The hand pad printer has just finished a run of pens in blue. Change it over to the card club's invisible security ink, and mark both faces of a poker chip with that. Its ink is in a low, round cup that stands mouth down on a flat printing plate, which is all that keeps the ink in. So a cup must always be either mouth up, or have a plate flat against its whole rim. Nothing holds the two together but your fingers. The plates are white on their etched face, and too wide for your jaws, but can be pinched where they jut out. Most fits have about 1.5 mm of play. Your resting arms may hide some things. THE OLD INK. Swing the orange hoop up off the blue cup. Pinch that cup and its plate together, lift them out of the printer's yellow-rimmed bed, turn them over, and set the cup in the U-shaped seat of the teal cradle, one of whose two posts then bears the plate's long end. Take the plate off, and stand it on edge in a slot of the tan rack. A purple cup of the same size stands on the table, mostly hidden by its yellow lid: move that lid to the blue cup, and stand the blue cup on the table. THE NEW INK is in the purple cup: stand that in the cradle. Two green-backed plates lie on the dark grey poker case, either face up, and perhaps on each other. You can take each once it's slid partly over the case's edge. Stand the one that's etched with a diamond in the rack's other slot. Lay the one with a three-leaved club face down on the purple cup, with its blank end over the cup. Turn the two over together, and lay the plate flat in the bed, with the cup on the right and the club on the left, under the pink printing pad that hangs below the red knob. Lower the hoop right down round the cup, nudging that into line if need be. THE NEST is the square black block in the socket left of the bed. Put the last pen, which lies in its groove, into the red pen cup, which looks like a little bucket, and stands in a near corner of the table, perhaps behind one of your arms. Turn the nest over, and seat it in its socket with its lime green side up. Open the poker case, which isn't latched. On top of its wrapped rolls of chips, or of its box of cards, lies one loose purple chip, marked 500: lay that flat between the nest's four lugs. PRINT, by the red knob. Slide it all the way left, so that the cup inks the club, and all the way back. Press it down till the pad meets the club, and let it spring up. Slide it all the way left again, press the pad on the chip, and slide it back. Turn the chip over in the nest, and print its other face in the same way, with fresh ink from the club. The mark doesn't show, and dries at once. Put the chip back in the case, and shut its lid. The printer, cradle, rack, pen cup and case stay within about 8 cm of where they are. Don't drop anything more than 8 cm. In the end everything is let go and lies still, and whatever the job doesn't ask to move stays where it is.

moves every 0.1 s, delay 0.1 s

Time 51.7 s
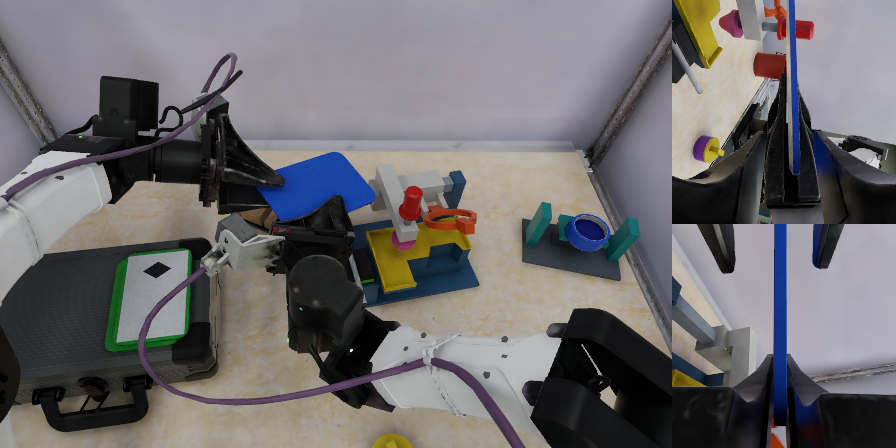C553 R500621353490499599528404502004 L484617352596525516525403502035

L504504506
L501503507
L501503506
L501503506
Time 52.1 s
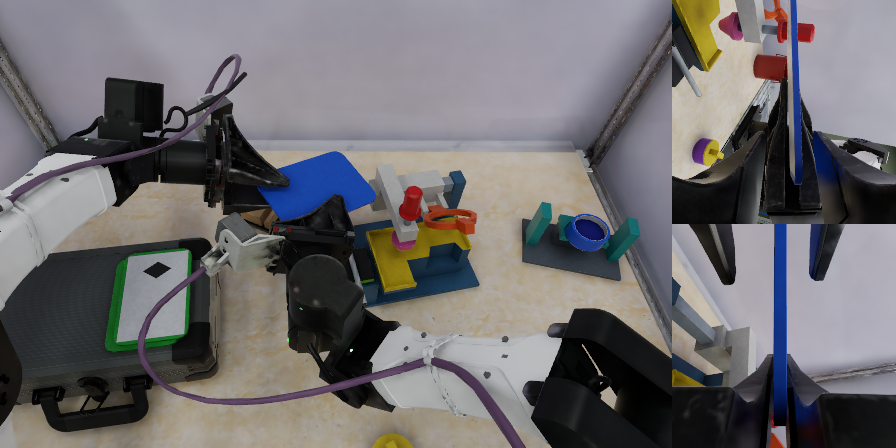C553 R500621353490499599528404502004 L486618353595525516525403502035

L501503506
L501503505501499501466
L501503503500499501466
L500502502500500500478
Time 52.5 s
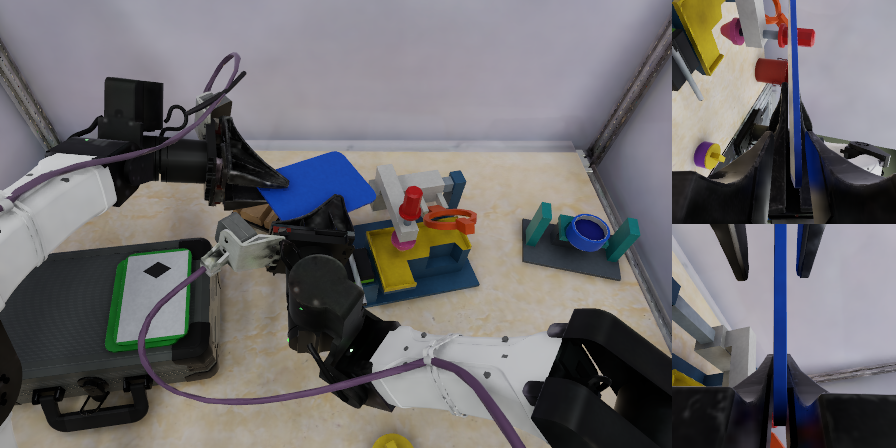C553 R500621353490499599527404502004 L486618353595525517525403501013

L500503502
L500503502
L500503502
L500503502
L500503502
L500503502
L500503502
L500503502
L500503502
L500503502
R499498501 L499502502
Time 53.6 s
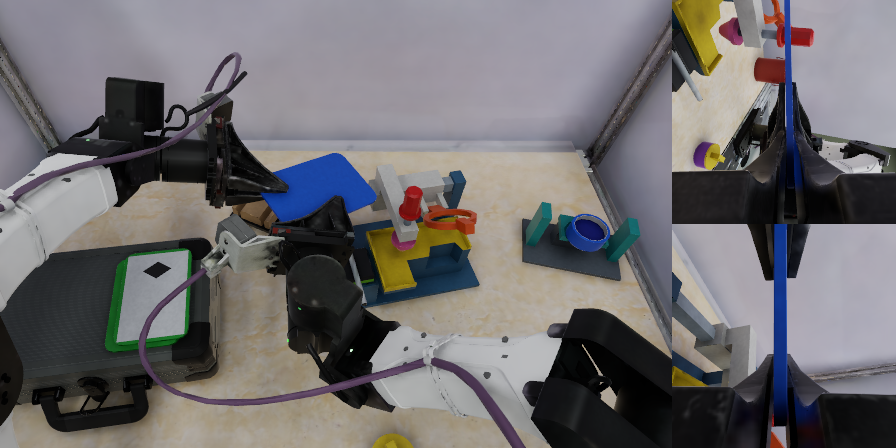C553 R500621353490500600526403502004 L486618354595525517525403501004

R499498501 L499502501
R499498501
R500498501
R500498501
R500498501
R500498501501500501523
R500498501501500501523
R500498501501500500519
